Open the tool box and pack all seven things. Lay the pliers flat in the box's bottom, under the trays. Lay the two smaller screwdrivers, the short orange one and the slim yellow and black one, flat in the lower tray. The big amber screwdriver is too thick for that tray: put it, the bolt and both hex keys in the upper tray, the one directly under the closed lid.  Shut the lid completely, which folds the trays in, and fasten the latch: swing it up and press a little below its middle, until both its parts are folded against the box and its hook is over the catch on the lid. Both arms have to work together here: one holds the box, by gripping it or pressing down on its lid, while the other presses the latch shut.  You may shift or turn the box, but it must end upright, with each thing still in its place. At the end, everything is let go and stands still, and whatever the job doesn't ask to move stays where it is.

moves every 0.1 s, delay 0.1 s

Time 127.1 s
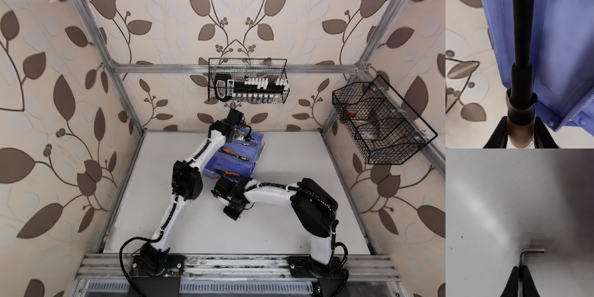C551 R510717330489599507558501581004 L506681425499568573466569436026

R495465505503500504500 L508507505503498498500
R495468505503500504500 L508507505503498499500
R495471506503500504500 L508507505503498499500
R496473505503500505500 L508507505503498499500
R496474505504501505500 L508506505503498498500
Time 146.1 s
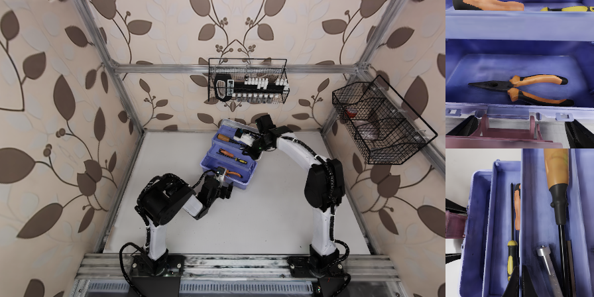C551 R523686390446580527545501589002 L501712371539545580590502456092

R479504466 L499496503
R480508469 L499496503
R482510474 L499496503
R484510478 L499496503
R488506486 L499496503
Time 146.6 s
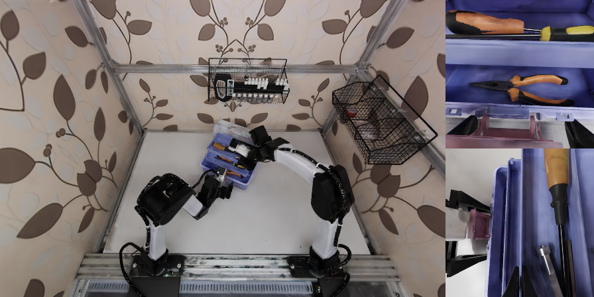C551 R517689378446580527545500589002 L501712371539545580590502455092

R491502491 L499496503
R494499495 L494490493
R494497496 L490484482502500499500
R495497496 L490470481506500497500
R495497496 L492460482510500496500
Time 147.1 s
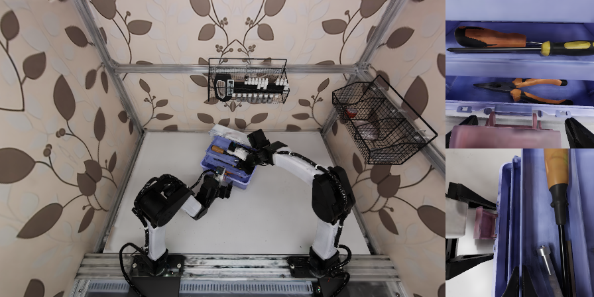C551 R516691376446580527545500589002 L500709371539542582590502457092

R495497496 L497459487511500495500
R495497497 L497461487512501496500
R495497497 L498461487512502496500
R495496497 L498463487511502497500
R495496497 L494464496511502497491
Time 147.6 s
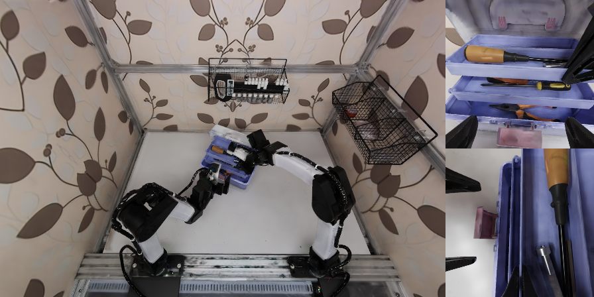C551 R516691376446580527545501589002 L498691370540524589591501459092

R496496497 L490467504510502497491
R496496498 L491479504507502498494
R496496498 L490486514505503499465
R496496498 L494488520504505500465
R496496498 L496489523503506500481
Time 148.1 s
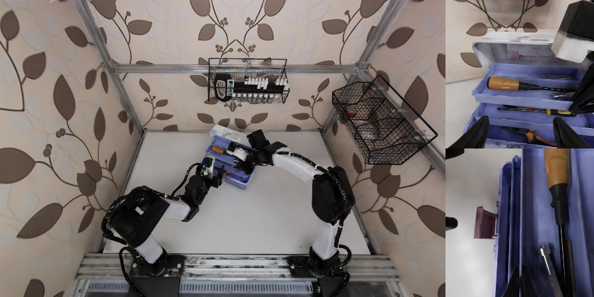C551 R516691376446580527545501589002 L492679375538511592593501462059

R496496498 L500497521501506501460
R496496498 L504507515498507502460
R497496498 L506511511497507502469
R498496499 L506511509497506502489
R499497499 L506510506497506502500
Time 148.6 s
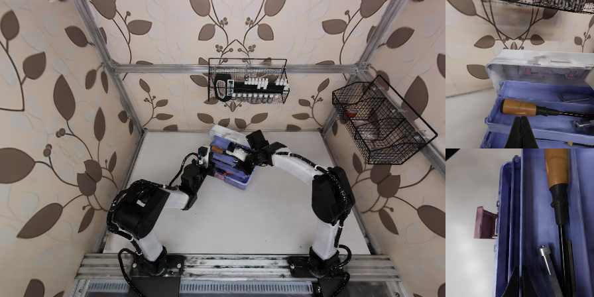C551 R515691376446580527546501589002 L489675385538506592593501462000

R499496499 L506510505497506502500
R499496499 L506510504497505502500
R499496499 L506511504496505503500
R499496499 L506512503496505503500
R499496499 L505512502496505503500
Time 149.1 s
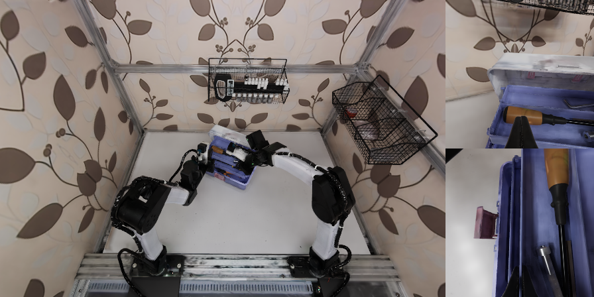C551 R515691376446580527546501589002 L488674389539504592592501461000

R499496499 L506515500495505503500
R499496499 L507516497495505503500
R499496500 L508515496495505503500
R499496501 L507515496495504503500
R499497501 L507515496495504503500
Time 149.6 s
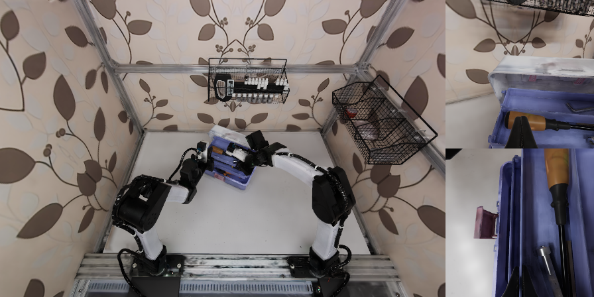C551 R515691375446580527546501589002 L488674391539504592592501461000

R499497501 L507515496495504503500
R499497501 L507515496495504503500
R499497501 L507514496495504503500
R500497501 L507514496495504503500
R500497501 L506513496495503502500
R500497501 L505512496496503502500
R500497501 L505511496496503502500
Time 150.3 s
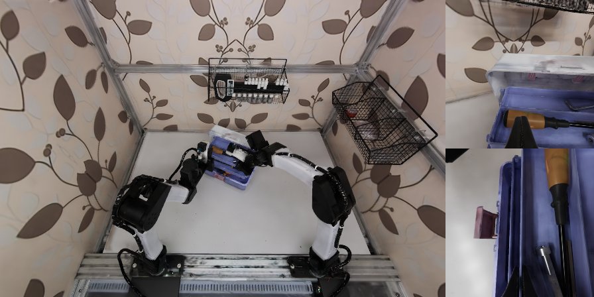C551 R515691375446580527545500589002 L488675390540505591591502459000

R500497501 L505511496496503502500
R500497501 L505511497496503502500
R500497502 L505511496496503502500
R499497502 L505511497496503502500
R499497502 L505511497496502502500
R499497502 L504511497496502502500
R500497502 L504511497496502502500
R500497502 L504511497496502502500
R500497502 L504511497496502502500
R500496501 L510510509496502502500
R500496501 L515508522497502501500
R500496501 L520505532498502501500
R500496502 L520504533498502501500
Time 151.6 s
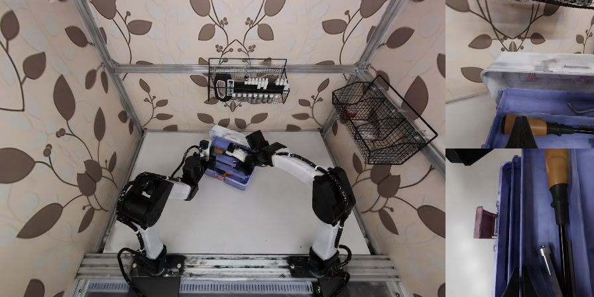C551 R515691375446580527545500589002 L491676395541507591591502459000

R500496502 L519502531498502501500
R500497502 L518502529497502501500
R500497502 L515500522497502501500
R500497502 L512498516497502501500
R500497502 L508501507497502501500
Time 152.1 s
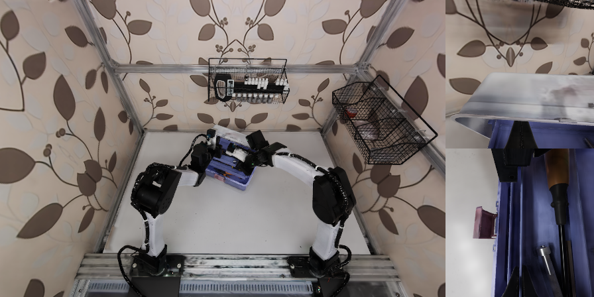C551 R515690375446580527545500589002 L497674408541506591591502459000

R500497502 L505504502497502501500
R500497502501500501529 L504507499497502501500
R500498502501501501529 L503507499497502501500
R499499502500502501521 L503505499
R500509501496503500500 L503503499
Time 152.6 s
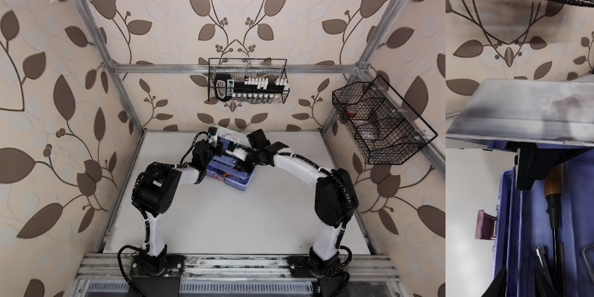C551 R515686375444577530542496590029 L498674410542508590591502458000

R502518501493503499500 L502502499
R502520501493504498500 L502501499
R507508494493504498500 L502500499
R512496487492504499500 L502500499
R519486480492505498500 L502500499
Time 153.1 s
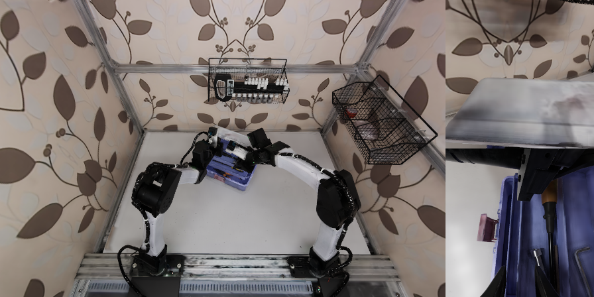C551 R515683374443576531541493591030 L498674410542509590591502458000

R524482475491505498500 L502500500
R521495480490505497500 L502500499
R527505480488505496500 L502500500
R532512479486505495500
R534514479485505495500
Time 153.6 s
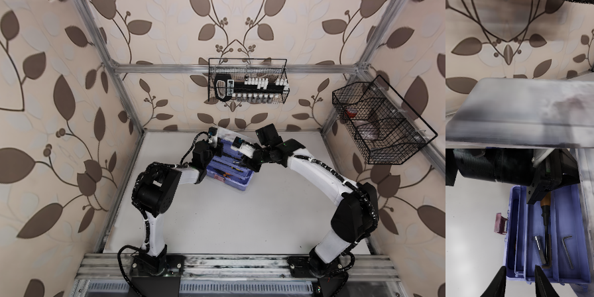C551 R519669367442574534541491591030 L498674410542510590590502457000

R538511476485506495500 L497501491498501501500
R538512473484505495500 L493502482496501502500
R536517474484505495500 L491502478495500502500
R526523481484504495500 L487501471496500502500
R515529487484504496500 L485497468498500501500
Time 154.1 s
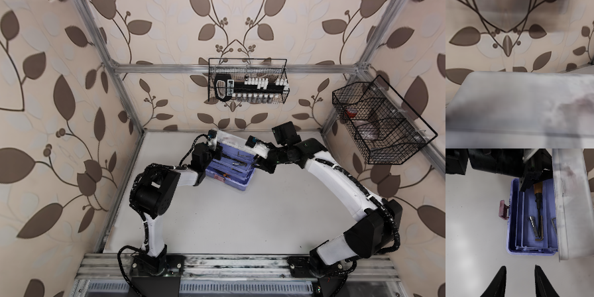C551 R531661360443575535542490590030 L497678406543516589590502457000

R508533493484504496500 L484500466
R507533496484505497500 L484501467
R506532497485505497500 L485501471504500498500
R506532497485505497500 L486498473506500497500
R506532498485505497500 L488494477508500497500
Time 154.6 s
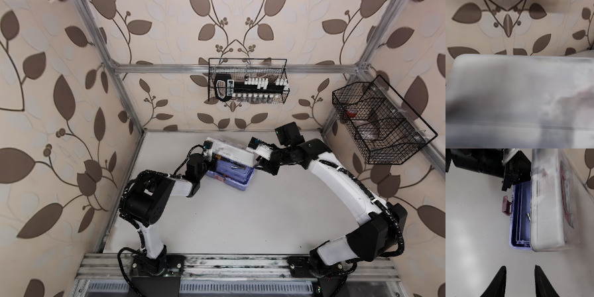C551 R532661358444576533541491591030 L491687394542524588590501457000

R506532498485505497500 L489490479509500496500
R506532498486505497500 L490493481507500497500
R506531499486505497500 L490497482506500497500
R506531499486505497500 L491501484505500498500
R506531499486505497500 L492505485504500498500
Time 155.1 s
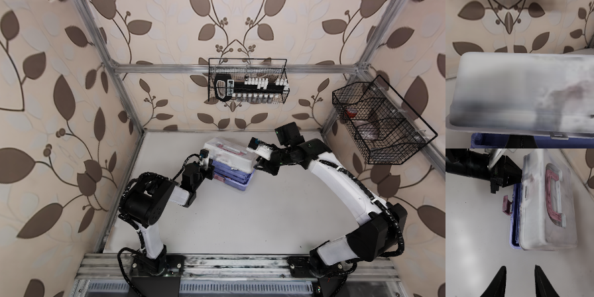C551 R532661358444576533541491591030 L488690387542520588590502457000

R506531499486505497500 L493510488503500498500
R506531499486505497500 L494515490503500499500
R505530499487505497500 L494521490
R503525499489504498500 L494528490
R502513499493503499500 L494535490496500501500
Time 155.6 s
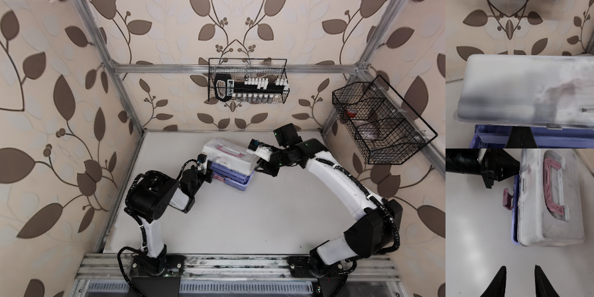C551 R534666358446580528543497590030 L487690385543511590590502457000

R501504500497502500500 L494543490494500503500
R496503514497502499488 L492541484489500505500
R491504529497502498488 L489539478485500507500
R487503539498502497493 L488538474481499508500
R486501544499502497489 L489534470480499509500
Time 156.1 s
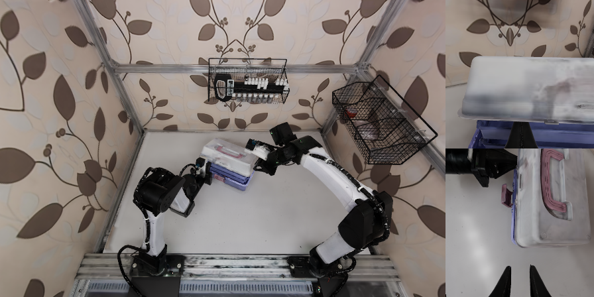C551 R532669362448582524544501590019 L485692382543506590590502456000

R488499543500502496490 L491522470483499508500
R490498541500502495495 L493500473491499504500
R490503540500502495493 L500490469494499503500
R490508536499502494493 L504497463492499504500
R494508526499502494500 L503504468491499504500
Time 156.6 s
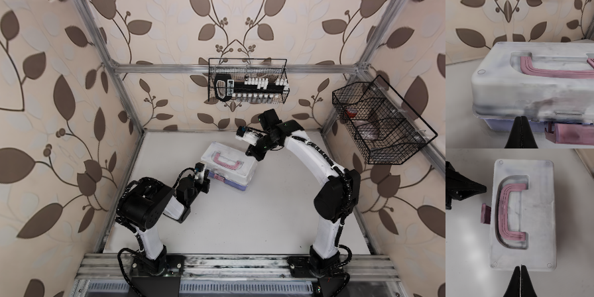C551 R525670379449583524544501590000 L484695372543523587589502455000

R493511520498501495500 L504508475492497504500
R493511514498501495500 L505512480493496503500
R492511514499501496500 L507513480493496503500
R495509510499501496500 L503508485495496501500
R495509507499501496500 L499505490497495500500
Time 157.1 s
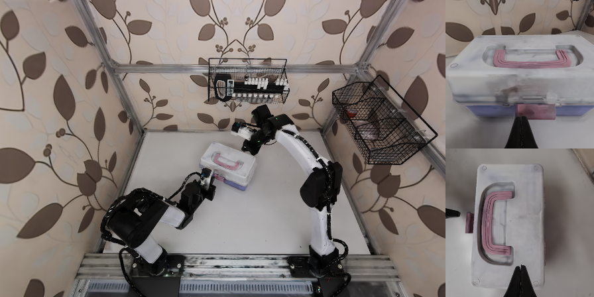C551 R522674387452585522545502590000 L490695364545529585588503452000

R493506507500501497500 L499503492498495500500
R492506507500501497500 L502503491499496500500
R492507507500501497500 L503503491499497500500
R492508507500501497500 L502502493499497500500
R493508506500501497500 L502502494499497500500
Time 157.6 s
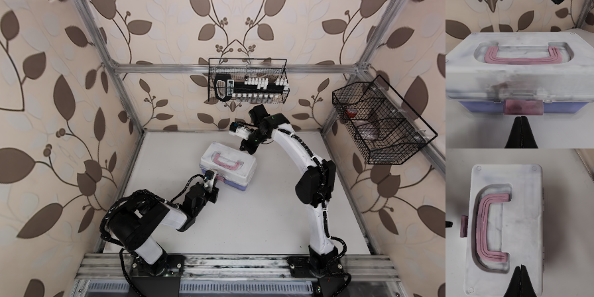C551 R520676389453585521544502590000 L493696361543530585589503454000

R493507506500501497500 L502502494499497500500
R494505504500501497500 L500502495499497500500
R495503503500502497500 L498502497499497499500
R497503501500502497500 L497502498499497499500
R497503501 L497502499499497499500
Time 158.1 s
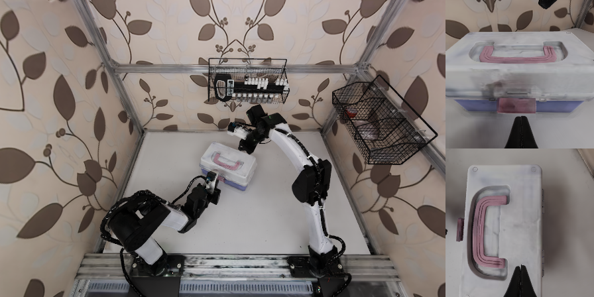C551 R519677391453586521544502590000 L494696360543530585589503454000

R498503502 L497501498
R498503502 L497502498
R497503502 L498502498
R497503502 L498502498
R497503502 L498502498
R497503502 L498502498
R497503502 L498502498
R497503502 L498502498
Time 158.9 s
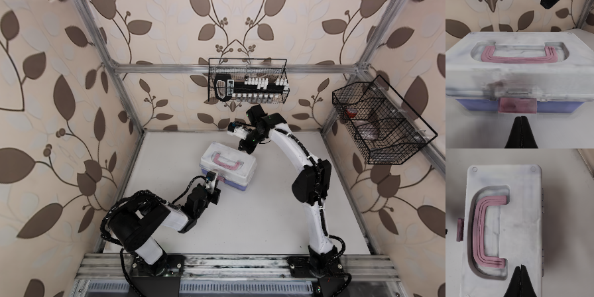C551 R519677391453586521545502589000 L494696360542530586589503455000

R497503502 L498502498
R498502501 L498502499
L498502499
L498502499
L498502498
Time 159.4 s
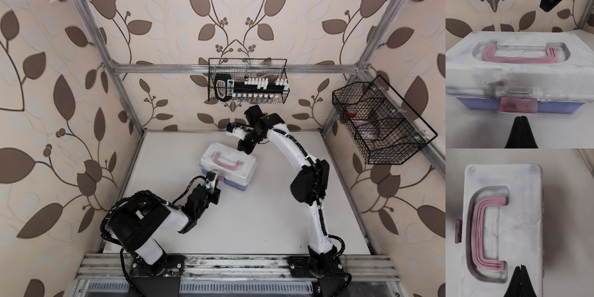C551 R518678391455587521545501589000 L494696360541530586590502456000

L498502498
L498502498
L498502498
L499502498
L499502499
L499502499
L499501499
R494511501 L499501499
R489522502 L499501499
R487529502 L499501499
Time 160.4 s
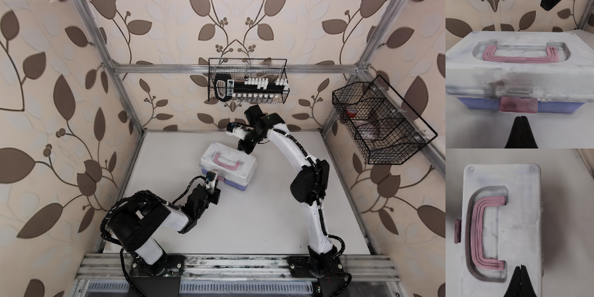C551 R518678391456587522546501589000 L494696360541530586590502456000

R487532502 L499502499
R490526504 L498510502499502501500
R494521506 L497519505499504501500
R496519506 L501517509500504501500
R497519504 L505507514501504500500
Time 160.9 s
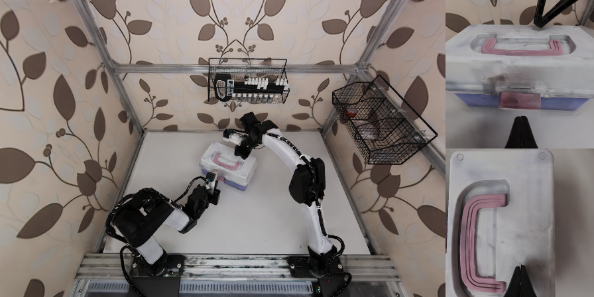C551 R515688391456588520545502589000 L493701361540533585590503456000

R497513504 L512491517504504498500
R498511501 L516484522505503497500
R500511498 L514489520505503498500
R501511496 L511496517503502499500
R502511496 L506506510
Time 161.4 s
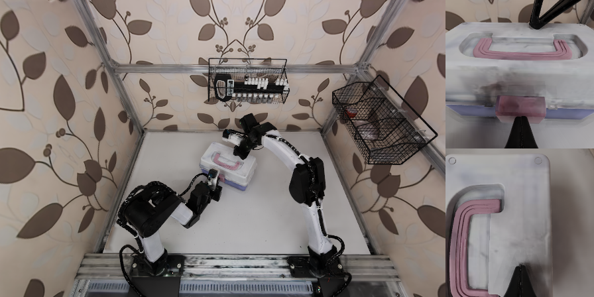C551 R514689393454586523546500589000 L496701366542533585589502455000

R502511495 L503508505502502499500
R502511495 L502509504503502499500
R502511495 L502506505504502499500
R502511495 L502504505504502498500
R502511495 L503501507504502498500
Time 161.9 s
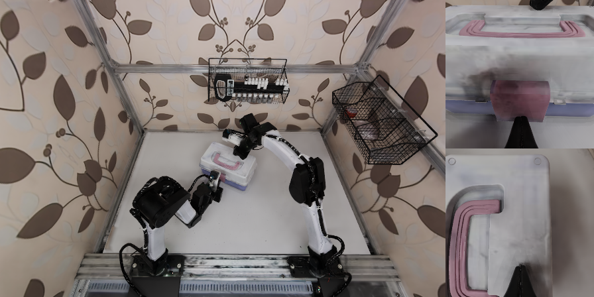C551 R514689393454586524546500589000 L496708367542534584589502455000

R502511495 L505499508504501498500
R502511495497500498500 L505497509504501499500
R502511495497500498500 L506495511504501499500
R502511495497500498500 L507493513504501499500
R502511495497500498500 L507493513504501498500
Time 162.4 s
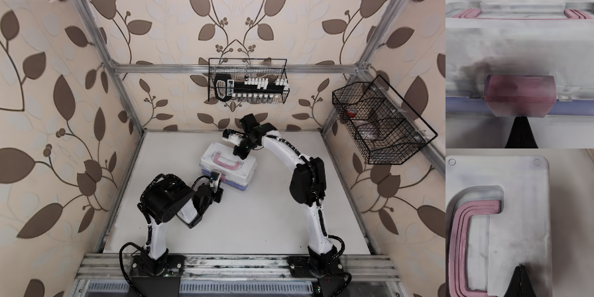C551 R513689393454585524546499589000 L497710368542534584589502454000

R502511495497500498500 L505492511504501498500
R502511494497500498500 L504491509504501499500
R502511494497500498500 L503491508504501499500
R502511494497499498500 L503491508504501499500
R502511494497499498500 L503491508504501499500
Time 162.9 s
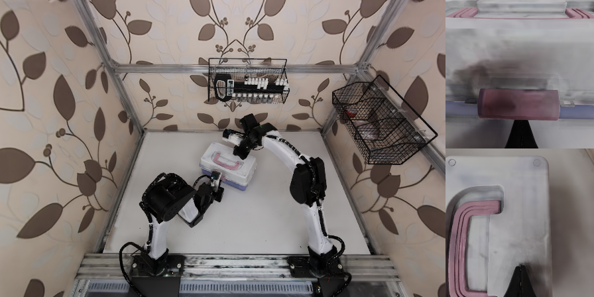C551 R513689393454585525546499589000 L497711369542534584589502454000

R502511494497499498500 L503491508504501498500
R502511494497499498500 L503491508504501498500
R502511494497500498500 L504491507503501498500
R503511494496500498500 L504491507504501498500
R503511494496499498500 L504491507504501498500
R503511494496499498500 L504491507504501498500
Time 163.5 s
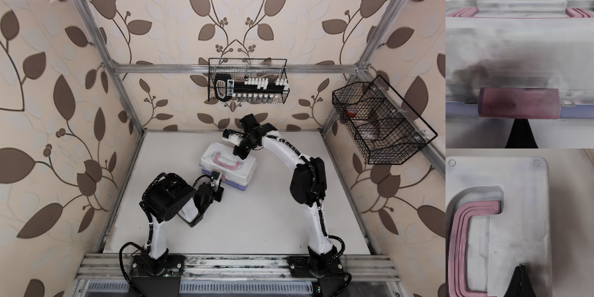C551 R513689393454585525546499589000 L497711369542535584589503454000

R503511494496499498500 L504490507504501498500
R502511494496499498500 L503490507504501498500
R503511494496500498500 L503490506504501498500
R503511494496500498500 L503490506504501498500
R503511494496499498500 L503490506503500498500
R503511494496499498500 L498490496503500498500
R503511494496499498500 L493490485503500498500
R503511494496499498500 L490484479504500497521
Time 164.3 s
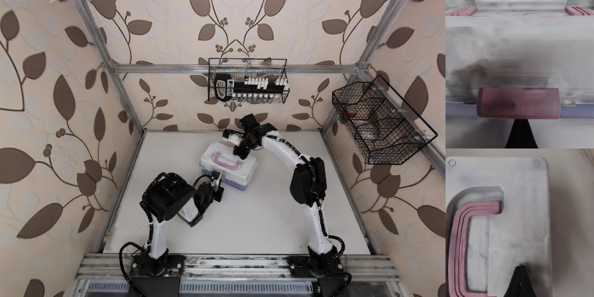C551 R513689393454585525546499589000 L497711368543534584589503454000

R503511494496499498500 L488478476504500497521
R503511494496500498500 L492466481506500496540
R502510494496500498500 L494460485507500496538
R503510494496500498500 L496467490505500497540
R503510494496500498500 L496481492502500500527
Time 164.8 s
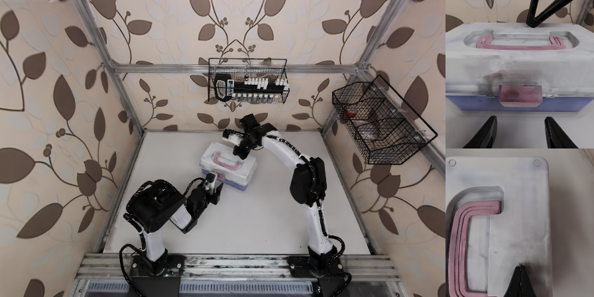C551 R513689393454585525546499589000 L494700363545526586588501453057

R502510494496500498500 L498500495498500503514
R503510494496500498500 L499511498497500504500
R502510494496500498500 L500513500497500504500
R502510494496500498500 L502512503498500503500
R503510494496500498500 L503509503
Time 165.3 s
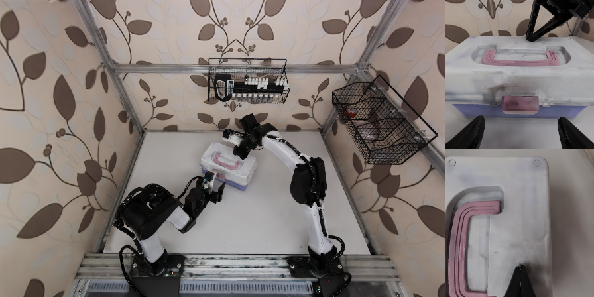C551 R513689393454585525546499589000 L494697362545524586588501453077

R503511494496500498500 L502504502
R502510494496500498500
R503511494496500498500
R502510494496500498500
R502510494496500498500
R503510494496500498500
R503510494496500498500
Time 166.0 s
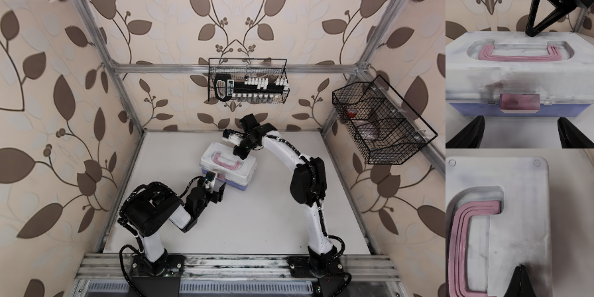C551 R513689393454585525546499589000 L494699363545526586588502453077

R503510494496500498500
R502510494496500498500
R502510494496500498500
R503510494496500498500
R503510494496500498500
R503510494496500498500
R502511494496500498500 L503502508500500500495
R503510494496500498500 L506505517500501500495
R502510494496500498500 L508507518
R502510494496500498500 L505508515
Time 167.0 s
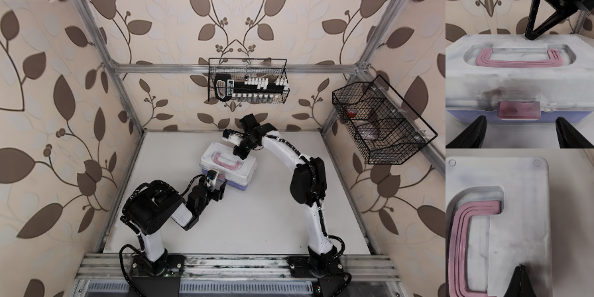C551 R513689393454585525546499589000 L496699366545525586588503453073

R502510494496500498500 L505506509
R502510494496500498500 L505505508
R502510494496500498500 L503506506499502500493
R503510494496500498500 L501506503498502500493
R502510494496499498500 L500505500499502500486
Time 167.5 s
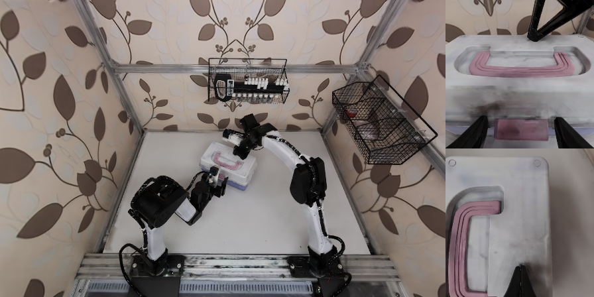C551 R513689393454585525546499589000 L498700371545525586588503453069

R502510494496499498500 L500504499499502500486
R502510494496500498500 L500504499499501500486
R503510494496500498500 L500504499499501500486
R502510494496500498500 L500504500499501500486
R502510494496500498500 L500503500499501500486
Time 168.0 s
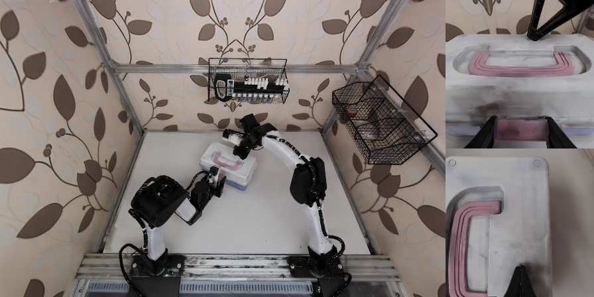C551 R513689393454585525546499589000 L498700371545525586588503453049

R503510494496500498500 L500504500499501500493
R502510494496500498500 L500504500499501500493
R502510494496500498500 L500504500499501501493
R502510494496500498500 L500504500
R503510494496500498500 L500504500
R502510494496499498500 L500504500
R502510494496499498500 L498503497
R502510494496500498500 L496502493500501500490
R503510494496500498500 L496500492497501502490
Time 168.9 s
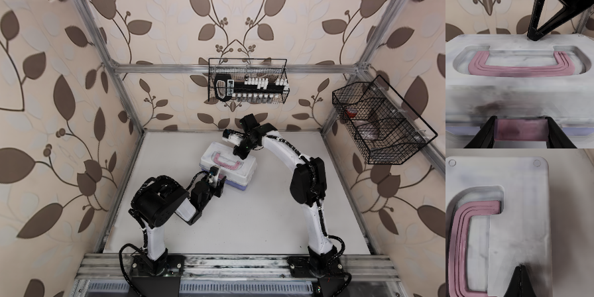C551 R513689393454585525546499589000 L498700371545525586588503453049

R503510494496500498500 L495499490493501503490
R503510494496500498500 L495499492489501506490
R503510494496500498500 L497500494487501507490
R503510494496500498500 L499501497486501508490
R503510494496500498500 L500502500485501508490
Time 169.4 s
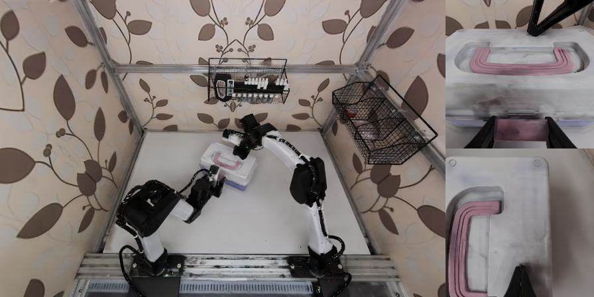C551 R513689393454585525546499589000 L497699369544534583588502453049

R503510494496500498500 L500503500485501508490
R503510494496500498500 L500503499485501509490
R503510494496500498500 L500504499485501509490
R503510494496500498500 L499504498485501509490
R503510494496500498500 L499504498485501509490
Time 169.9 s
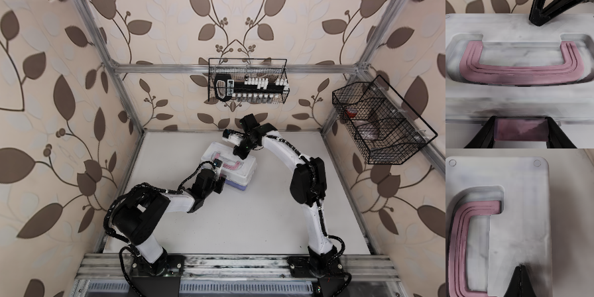C551 R513689393453585525546499589000 L498700371540552576588502452049

R503510494496500498500 L499504497485501509490
R502510494496500498500 L499505497488501507490
R502510493496499498500 L498505495492501505490
R502510492496499498500 L497506495495501504522
R502510492496499498500 L497506495496501503522
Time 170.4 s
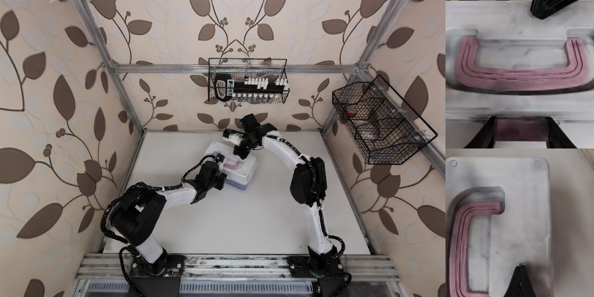C551 R514689394453585526546499589000 L498699372536563569588502452052

R502510492496499497500 L498505495497501502516
R502510492496499497500 L498504496
R502510492496499497500 L499503497
R502510492496499497500 L499503497
R502510492496499497500 L494501488504500498500
R502510492496499497500 L490500481509500495500
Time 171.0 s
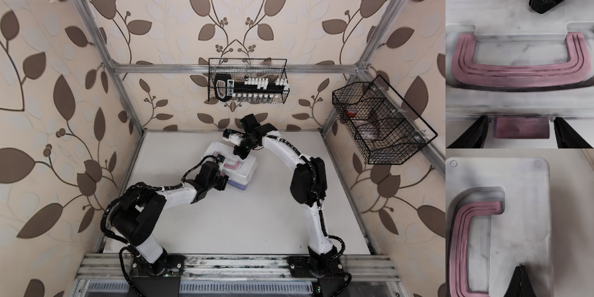C551 R514689394453585526546499589000 L498700371536564568587503451070

R502510492496499497500 L489500480509500495500
R502510492496499497500 L492491485512500493500
R502510492496499497500 L498481492515500491500
R502510492496499497500 L497482491515499491500
R502510492496499497500 L496484491513499493500
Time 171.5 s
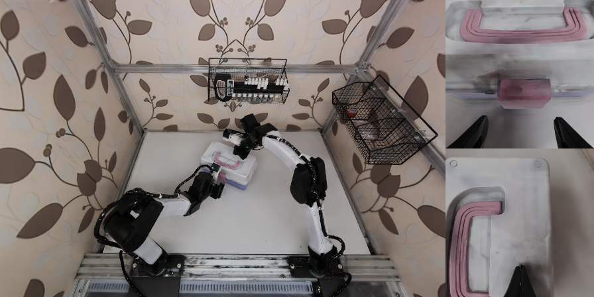C551 R514689394453585526546499589000 L493703364540555573587503451070

R502510492496499497500 L497485494511499493500
R502510492496499497500 L498487496513499493493
R502510492496499497500 L499491498514499492493
R502510492496499497500 L499496498515499491486
R502510492496499497500 L500500499516499491486
